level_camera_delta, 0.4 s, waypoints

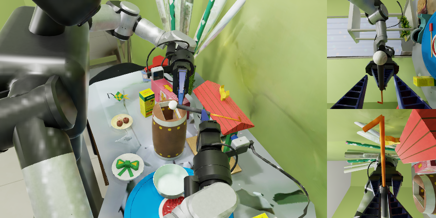R 119 521 563, 9 -7 99, 1 100 7, 13. L 53 520 637, -14 1 -99, 0 100 1, 46. Camera 851, 0 67 75, 100 0 0

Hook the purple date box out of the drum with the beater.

R500500500500500500487 L492501463499499500499
